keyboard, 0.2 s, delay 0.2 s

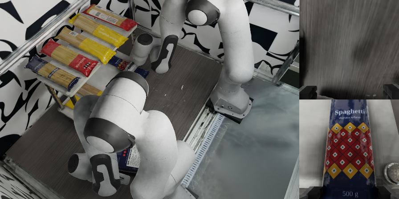R -112 1089 897, -27 95 15, 53 1 85, 58. L -170 1133 296, 45 89 4, -86 42 29, 77. Camera 1177, -2 84 54, 100 2 0

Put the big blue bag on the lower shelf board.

R> x1 L> d6 f1 w3 k1 q2
